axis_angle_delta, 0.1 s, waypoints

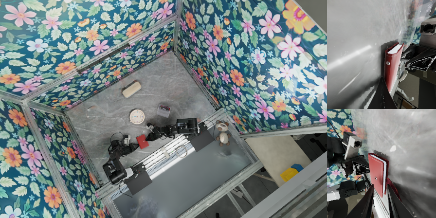R 158 69 26, 11 85 -52, -6 -52 -85, 30. L 162 166 10, -13 -80 -59, -8 -58 81, 0. Camera 51 -19 1388, 18 -12 -98, -54 -84 0

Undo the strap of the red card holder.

right position: 0.2 -0.4 0.1; rotation: 0.93 0.14 -0.35 1.0; gripper: 3.0
left position: 0.8 0.1 0.4; rotation: -0.24 -0.75 0.61 1.6
